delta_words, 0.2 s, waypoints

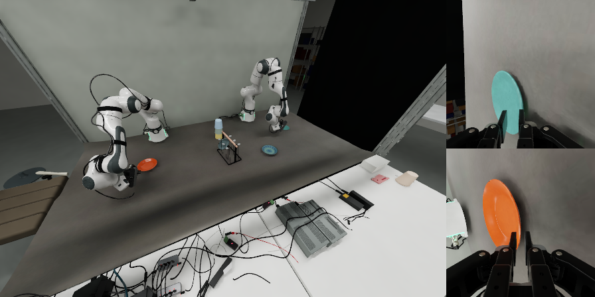R -626 780 711, 10 62 78, -9 78 -61, 13. L 643 795 1384, 63 60 49, -48 80 -37, 19. Camera 828, 0 62 78, 100 0 0

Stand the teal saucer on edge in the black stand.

R right 0 tipaway 0 L right 2 down 19 near 2 tipleft 1 open 1
